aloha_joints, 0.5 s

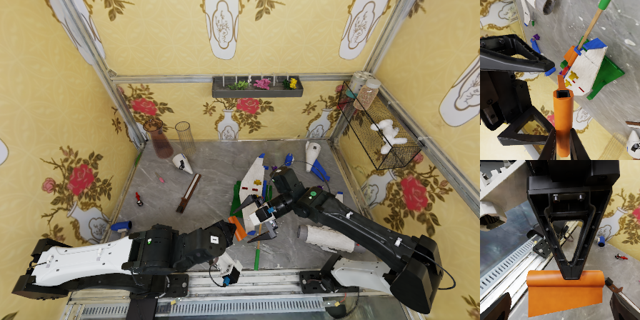R joints 42 71 55 -30 -63 -60, 118 0 267, -34 88 -32, 84 44 30, 92. L joints -85 59 63 -51 -30 89, 104 40 280, 56 -55 -61, -6 71 -70, 13. Camera -109 17 849, 64 -1 -77, -2 -100 0
[-1.487, 1.025, 1.105, -0.892, -0.524, 1.557, 0.14, 0.732, 1.231, 0.967, -0.527, -1.096, -1.050, 0.98]

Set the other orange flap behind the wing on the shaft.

[-1.487, 1.025, 1.105, -0.892, -0.524, 1.557, 0.00, 0.783, 1.230, 0.922, -0.400, -1.013, -0.973, 0.99]
